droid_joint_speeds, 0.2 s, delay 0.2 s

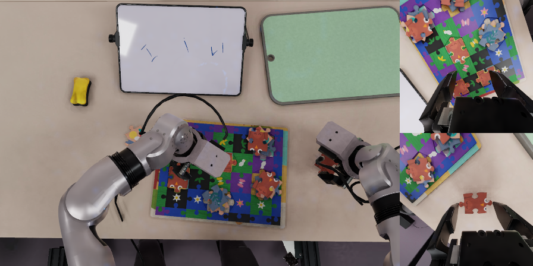R joints -73 -82 77 13 45 39 54, 283 -279 47, 17 22 -96, 76 -65 -1, 67. L joints -93 36 -87 20 -26 14 -72, 287 10 52, -17 -25 -96, -85 53 1, 65. Camera 151 -1 859, 24 0 -97, -2 -100 -1

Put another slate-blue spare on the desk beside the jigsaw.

[0.00, 0.00, 0.00, 0.00, 0.00, 0.00, 0.00, 0.29, 0.02, -0.14, -0.06, -0.14, 0.11, -0.26, -0.02, 0.25]
